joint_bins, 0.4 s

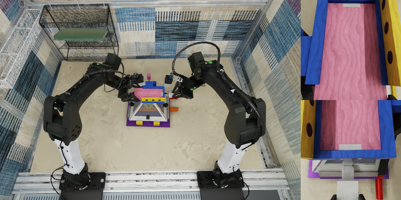R joints 14 105 90 -61 -34 -69, 359 -117 169, 4 59 -81, 100 -5 2, 19. L joints -19 111 94 -55 42 67, 369 58 169, -2 -71 -71, -100 4 -2, 70. Camera -102 -11 898, 51 1 -86, -1 -100 -2

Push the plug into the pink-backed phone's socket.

128 128 127 128 128 128 0 128 128 128 128 128 128 77
